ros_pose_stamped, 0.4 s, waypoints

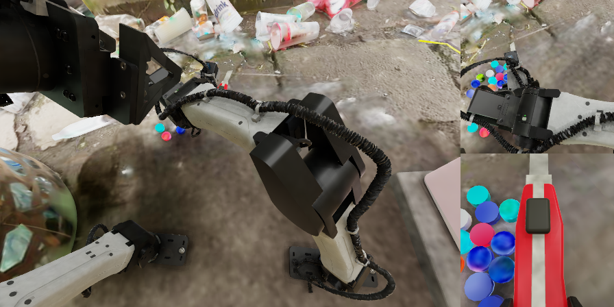R 400 98 90, 67 -16 -72, -22 -98 1, 35. L 222 122 413, 68 -33 -66, -44 -90 0, 94. Camera 57 -2 557, 38 7 -92, 9 -100 -4
right_pose: {position: {x: 0.3998, y: 0.0983, z: 0.0897}, orientation: {x: 0.923, y: -0.101, z: 0.369, w: 0.047}}
right_gripper: {position: 0.0352}
left_pose: {position: {x: 0.2218, y: 0.1217, z: 0.4127}, orientation: {x: 0.886, y: -0.205, z: 0.404, w: 0.093}}
left_gripper: {position: 0.0940}

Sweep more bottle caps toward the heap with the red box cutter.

right_pose: {position: {x: 0.3628, y: 0.1358, z: 0.0887}, orientation: {x: 0.927, y: 0.017, z: 0.374, w: 0.004}}
right_gripper: {position: 0.0000}
left_pose: {position: {x: 0.2218, y: 0.1217, z: 0.4126}, orientation: {x: 0.886, y: -0.207, z: 0.405, w: 0.091}}
